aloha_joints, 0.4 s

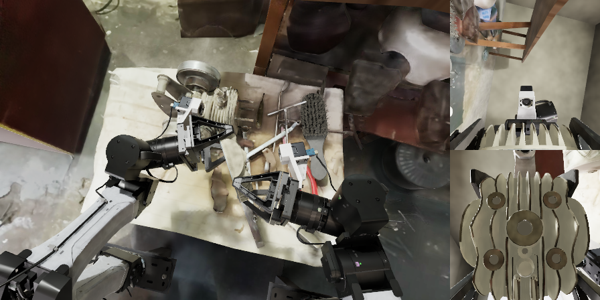R joints 18 61 42 -2 -65 74, 217 1 274, 10 99 -14, -7 -14 -99, 94. L joints -7 79 30 61 62 -108, 307 44 262, 35 -93 10, 7 13 99, 94. Camera 146 17 751, 28 6 -96, 21 -98 0
[-0.116, 1.384, 0.529, 1.068, 1.086, -1.879, 1.00, 0.311, 1.059, 0.735, -0.034, -1.135, 1.300, 0.99]

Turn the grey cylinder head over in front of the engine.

[-0.162, 1.426, 0.501, 1.271, 1.014, -1.893, 0.56, 0.275, 1.045, 0.781, -0.194, -1.160, 1.085, 0.55]
